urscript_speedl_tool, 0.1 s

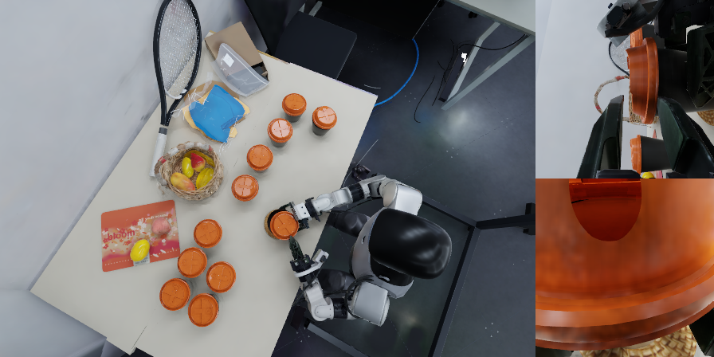R 44 919 88, -90 19 -39, -39 3 92, 68. L 80 858 36, -36 -4 93, -2 100 4, 25. Camera 955, 0 96 27, 100 0 0

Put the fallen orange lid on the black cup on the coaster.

speedl(in_tool([0.000, 0.000, 0.000, 0.00, 0.00, 0.00]), a=5) # right
rq_move(71) # right
speedl(in_tool([0.001, -0.003, 0.008, 0.00, 0.00, 0.00]), a=5) # left
rq_move(174) # left
